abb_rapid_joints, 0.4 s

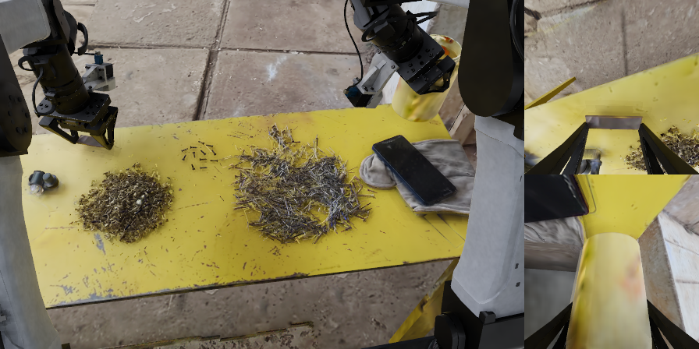R joints 1 117 94 -59 45 -103, 421 -338 132, 13 -70 -71, 98 18 0, 83. L joints 2 135 112 -66 0 24, 459 244 26, 1 -1 -100, -38 -92 0, 66. Camera -80 24 556, 61 -10 -79, -16 -99 0
T_ROB_R: MoveAbsJ [1.2,116.7,94.4,-58.7,44.5,-103.4], vmax, fine, tool0;
T_ROB_R: g_MoveTo 83.1;
T_ROB_L: MoveAbsJ [2.1,135.4,112.1,-66.3,0.4,24.2], vmax, fine, tool0;
T_ROB_L: g_MoveTo 66.1;

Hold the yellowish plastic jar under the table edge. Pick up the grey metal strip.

T_ROB_R: MoveAbsJ [10.3,99.8,75.8,-54.4,44.1,-107.4], vmax, fine, tool0;
T_ROB_R: g_MoveTo 68.6;
T_ROB_L: MoveAbsJ [0.9,132.5,117.6,-73.8,0.3,21.9], vmax, fine, tool0;
T_ROB_L: g_MoveTo 54.2;
